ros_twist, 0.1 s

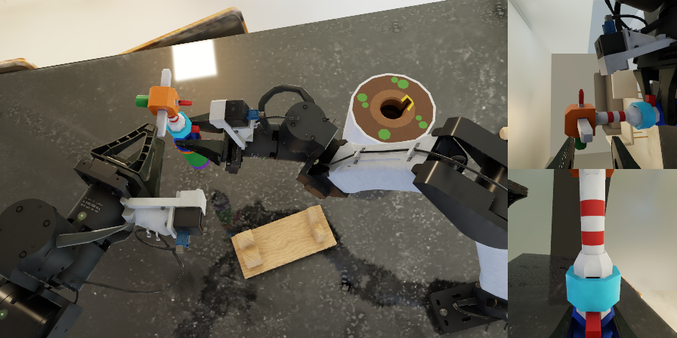R 340 87 263, 27 94 21, 94 -30 13, 30. L 279 113 370, 76 -64 -11, -10 5 -99, 35. Camera 5 8 844, 39 -2 -92, -24 -97 -8

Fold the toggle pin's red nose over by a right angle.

right_twist: {linear: {x: 0.172, y: -0.040, z: 0.008}, angular: {x: -0.43, y: -0.69, z: -1.08}}
right_gripper: {position: 0.000}
left_twist: {linear: {x: 0.035, y: 0.072, z: -0.066}, angular: {x: -0.45, y: 1.08, z: 0.25}}
left_gripper: {position: 0.035}
